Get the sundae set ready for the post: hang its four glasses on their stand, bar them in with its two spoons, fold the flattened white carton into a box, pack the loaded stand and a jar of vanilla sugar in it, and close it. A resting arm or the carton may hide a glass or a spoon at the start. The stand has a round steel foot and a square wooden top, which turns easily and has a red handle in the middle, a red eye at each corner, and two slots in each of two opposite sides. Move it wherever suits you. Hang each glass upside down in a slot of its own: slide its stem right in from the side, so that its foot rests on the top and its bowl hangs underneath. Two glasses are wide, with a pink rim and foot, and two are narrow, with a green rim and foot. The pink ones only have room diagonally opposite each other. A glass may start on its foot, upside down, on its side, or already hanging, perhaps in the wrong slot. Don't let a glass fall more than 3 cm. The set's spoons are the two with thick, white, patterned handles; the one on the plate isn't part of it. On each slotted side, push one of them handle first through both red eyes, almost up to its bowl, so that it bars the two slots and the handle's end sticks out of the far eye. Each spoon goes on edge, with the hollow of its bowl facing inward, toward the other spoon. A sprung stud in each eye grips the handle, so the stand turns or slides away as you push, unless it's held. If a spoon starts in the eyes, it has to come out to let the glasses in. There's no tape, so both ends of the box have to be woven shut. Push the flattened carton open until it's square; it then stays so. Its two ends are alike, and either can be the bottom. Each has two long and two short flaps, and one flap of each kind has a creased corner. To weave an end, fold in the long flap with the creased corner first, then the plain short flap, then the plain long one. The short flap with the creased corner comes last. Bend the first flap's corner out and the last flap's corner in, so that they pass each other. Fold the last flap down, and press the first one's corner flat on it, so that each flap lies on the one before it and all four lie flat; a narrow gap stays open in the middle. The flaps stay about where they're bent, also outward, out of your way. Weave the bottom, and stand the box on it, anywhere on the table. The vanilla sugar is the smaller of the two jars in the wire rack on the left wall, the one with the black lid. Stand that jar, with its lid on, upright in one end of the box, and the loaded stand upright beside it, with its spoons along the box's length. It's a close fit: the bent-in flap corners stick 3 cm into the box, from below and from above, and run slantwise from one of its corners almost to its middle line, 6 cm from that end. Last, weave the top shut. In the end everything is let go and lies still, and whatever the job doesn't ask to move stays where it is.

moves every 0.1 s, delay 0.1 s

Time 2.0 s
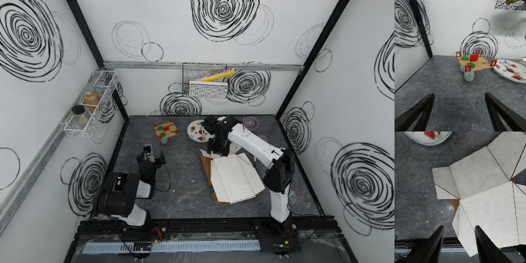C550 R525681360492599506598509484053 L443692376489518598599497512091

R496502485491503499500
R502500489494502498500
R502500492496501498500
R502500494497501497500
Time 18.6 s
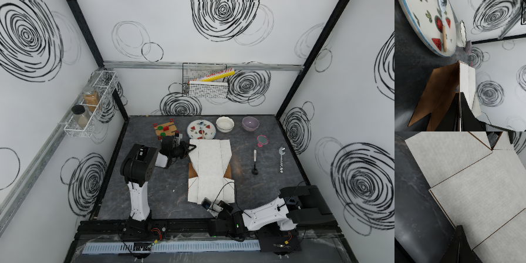C550 R526717313468565569557455569000 L503701389584528547531405500003

hold
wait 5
R500501504 L500495499
R500502508 L500490499
R500502510501500501500 L500485499
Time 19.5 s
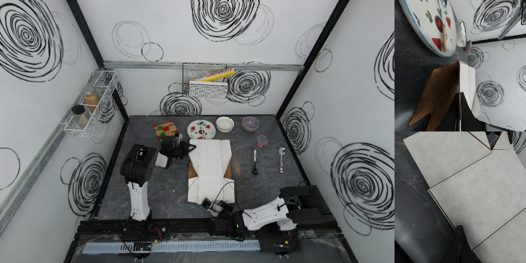C550 R526717315469565569557454568000 L503701389584528546531405501003

R498502509502499501500 L500479499
R498501509503498501500 L500474499
R499502510503498501500 L500473497
R500503513504499501500 L500473495
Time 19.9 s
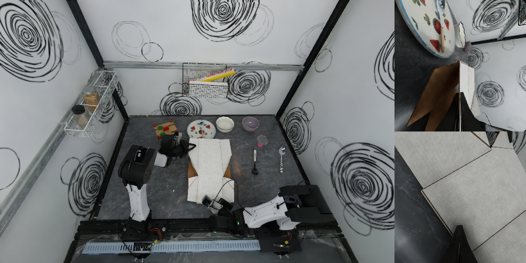C550 R526716317466562571558455568000 L502697389583528548533405499003

R501504514505499500500 L500473493
R501504515505499500500 L501475491
R502505516505500499500 L501476489498501499498
R502506517504500498500 L502479487497501499498
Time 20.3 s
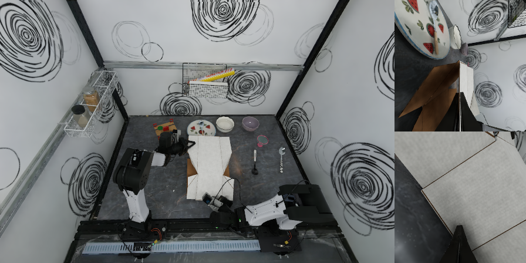C550 R525715321463557573559454566000 L501690388583527549533406498003

R502507517502500497500 L503482484497501499498
R503508516501499496500 L503487482496502499498
R503510515500499496500 L504491479495502499498
R504511513499498495500 L505497476494503499498
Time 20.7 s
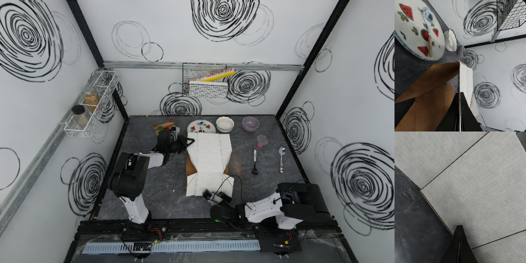C550 R525714327463554575561453564000 L500683388581526552533406496003

R503512513498498495500 L506500475493504499498
R504513511498498495500 L507502475493504499498
R504513510498499495500 L508503476494504499498
R504511508499499495500 L507503477495504499498
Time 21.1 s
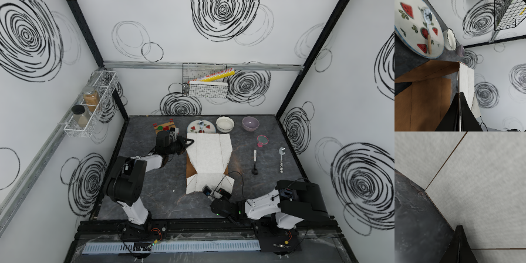C550 R525715331463555575560453565000 L500682384581526552532405498003

R502509508499499496500 L506503479496504499498
R501507506 L506503483496504500498
R501506504 L506502485497504500498
R501505503 L506501487498504500498
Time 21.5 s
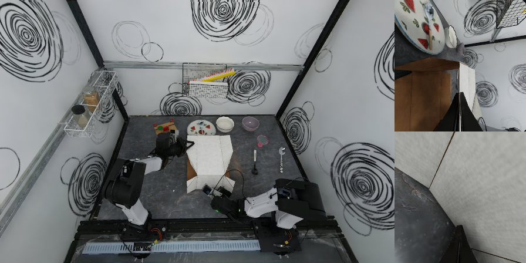C550 R525716332464557574558452566000 L500683382581527552532405500003

R501505502 L506500488498504500498
R501505502 L506500487498504500498
R501505502 L506500488498504500498
R501504502 L505501489498504499498
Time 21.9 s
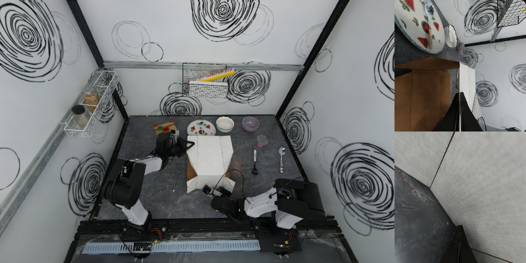C550 R525717332464557574557452566000 L501682381582528551532405500003

R501502501 L503501493498503499498
L502501495
L502501496
L501501496
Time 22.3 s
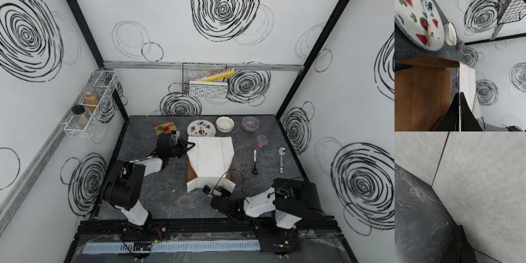C550 R525717332464558573557451566000 L501683380582528550532405500003

L501501497
L501500498
hold
hold
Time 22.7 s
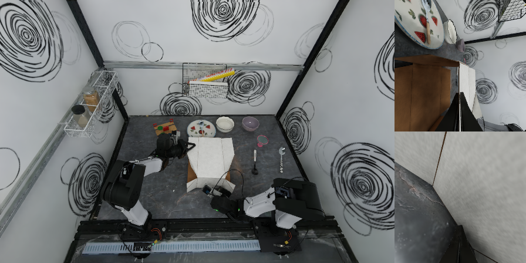C550 R525717332464558573557451566000 L502683379583528548532405500003

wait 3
R499496494
R497492487
R496488480
R493482475 L499500502
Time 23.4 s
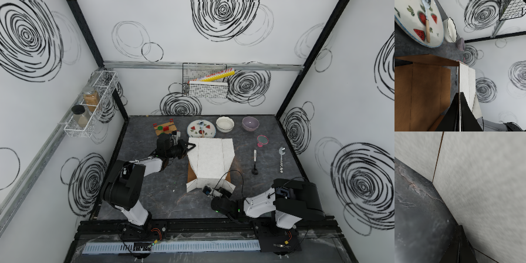C550 R527718330466558574556449566000 L502683378584528546531405501003

R491479476500501504500 L498499504502498501498
R493481478500502503500 L497500505502497501498
R496487486500502502500 L497499505502497501498
R498491492 L497499505502497501498
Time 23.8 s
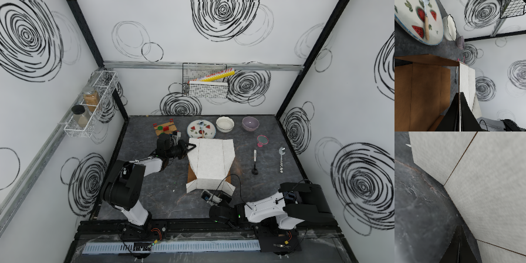C550 R524714324465557574556450566000 L502683377585528545530405501003

R498493496 L497500505502497501498
R496492496499500503500 L497500505502497501498
R494492496499500504500 L498499504502498501498
R493491496499500504500 L498499504
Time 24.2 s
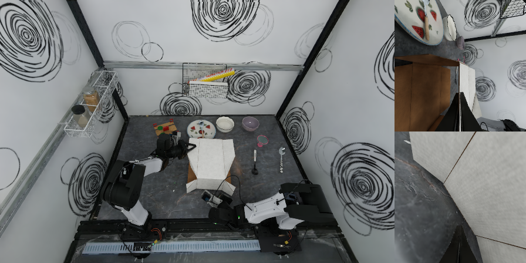C550 R526714324467558575557449565000 L502683378584528546530405501003

R493492496499500504500 L498499503
R495494497 L498499503
R498498499 L499499502
hold
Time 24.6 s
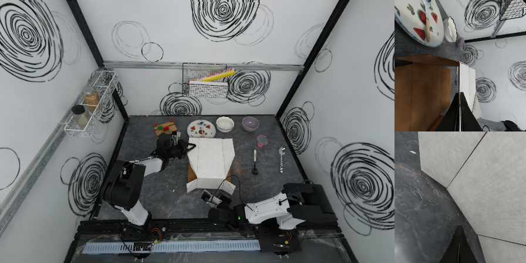C550 R524712323465557574558452565000 L502683378584528547531405501003

hold
hold
hold
hold
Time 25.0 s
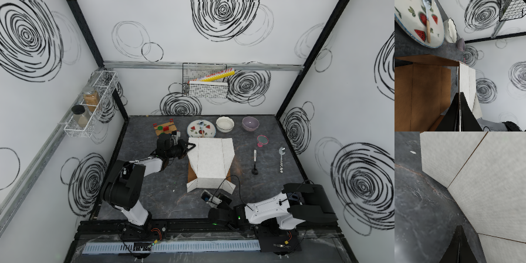C550 R524712323465557574558452565000 L502683378583528548531405501003

hold
R505499499501496494500
R509498499501493488500
R517496499502487479500
R523497498502483471500
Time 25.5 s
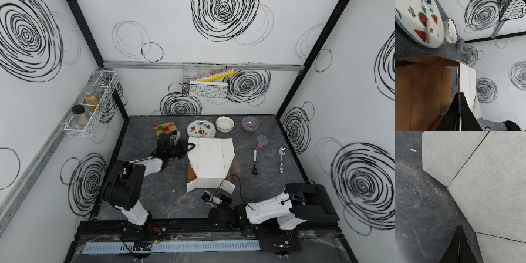C550 R525710322465558574553447566000 L502683378583528548532405501003

R524500497502482469500
R525505497501483469500
R524506497501483469500
R523504497500483469500
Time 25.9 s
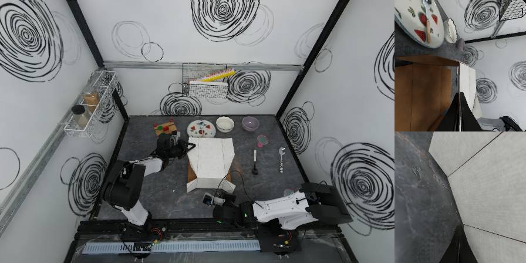C550 R532708322470564571527434570000 L502683378583528548532405501003

R525502496501481467500
R527501496501480465500
R529502501500482468500
R528503506499485473500
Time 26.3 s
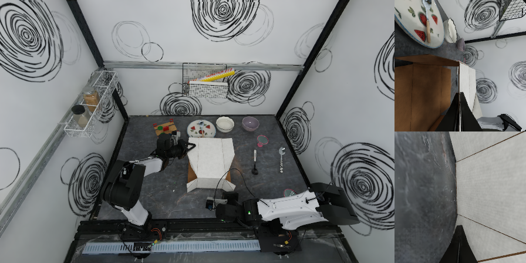C550 R537706322476568569501429570000 L502683378583528548532405501003

R526504515499490481500
R524505520498492487500
R520508521498494491500
R514510518497493493500
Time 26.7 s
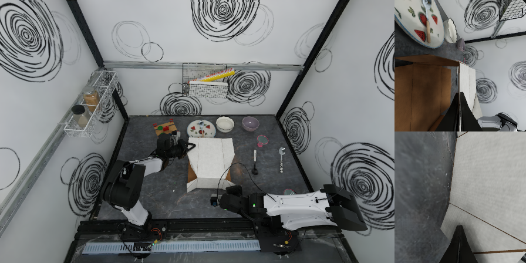C550 R546704330484570569486429569000 L502683378583528548532405501003

R506510509497493495500
R501509503497493497500
R501505489498494498500
R503501479498496498500
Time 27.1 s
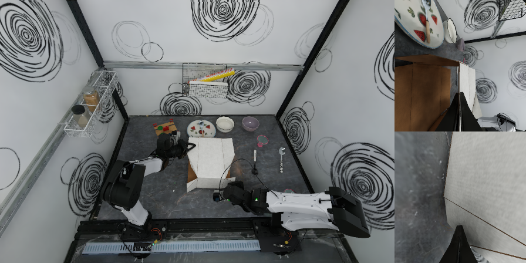C550 R547705333484571568482430569000 L502683378583528548531405500003

R504492475498498500500
R507485475499501500500
R506467482500505503500
R504454485502507505500
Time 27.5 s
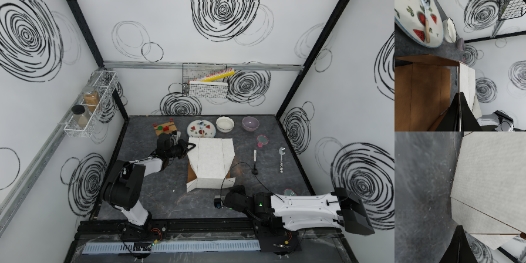C550 R546699325479571567481429568000 L502683378584528547531405500003

R507445489502510507500
R511442491502512506500
R521453497499515503500
R527463503498516501500
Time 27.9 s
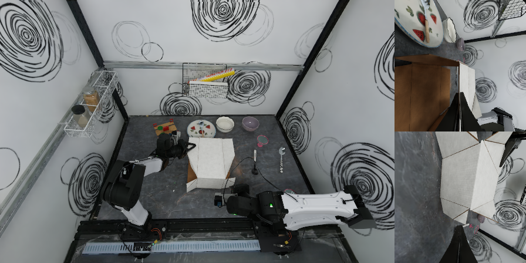C550 R543681321475567570495427568000 L502683378584527547531405500003

R532480509497516499500
R532489512496515499500
R524495518500514503500
R515496522503512509500
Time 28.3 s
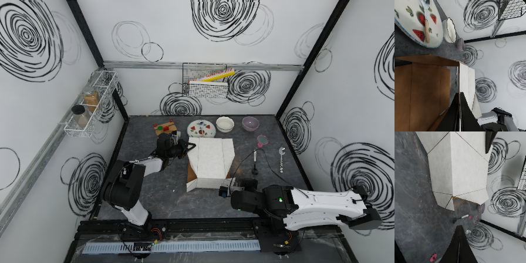C550 R551671325484567573509428569000 L502683378584527547531405500003

R500503528510509515500
R488511534516507520500
R478513533517503518500
R471506531517501518500
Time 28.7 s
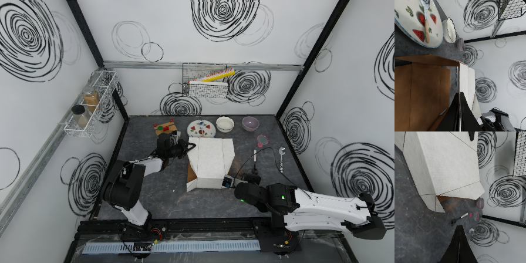C550 R552676333483557580526424560000 L502682378584527547531405500003

R466494526513500515500
R465490522509499511500
R468490517505499507500
R472493515503499505500
